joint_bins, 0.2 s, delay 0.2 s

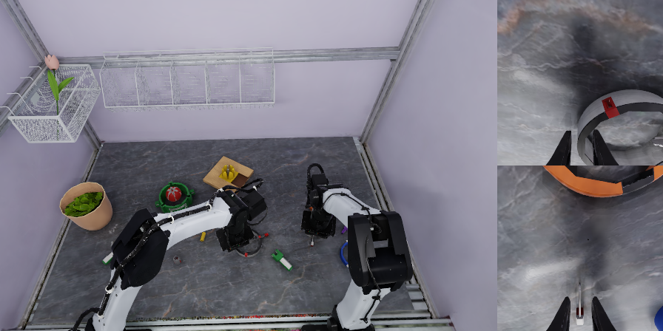R joints 5 100 61 -50 0 19, 296 -281 19, 1 0 -100, -27 -96 0, 22. L joints -52 126 99 -63 -1 -73, 262 -23 22, 0 1 -100, 38 -93 -1, 22. Camera -106 -60 888, 63 -1 -78, -2 -100 -1

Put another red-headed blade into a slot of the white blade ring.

128 128 128 128 128 128 61 128 128 128 128 128 128 60
